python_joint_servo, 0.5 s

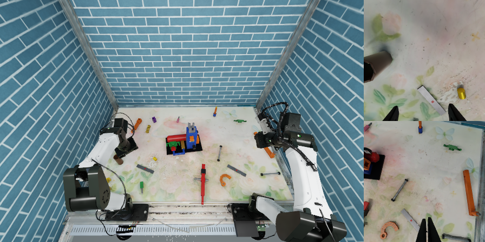R joints -15 62 68 -61 -17 -22, 275 -323 257, 60 14 -79, 23 -97 0, 0. L joints 5 81 59 -56 -1 -29, 278 329 118, 20 3 -98, 55 -83 8, 57. Camera -123 35 861, 64 0 -77, 0 -100 -1
right.servo_j([-0.258, 1.080, 1.186, -1.061, -0.304, -0.392])
right.gripper.move(0.000)
left.servo_j([0.080, 1.418, 1.037, -0.982, -0.020, -0.513])
left.gripper.move(0.057)

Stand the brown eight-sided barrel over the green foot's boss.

left.servo_j([0.240, 1.362, 1.006, -0.950, -0.123, -0.539])
left.gripper.move(0.058)
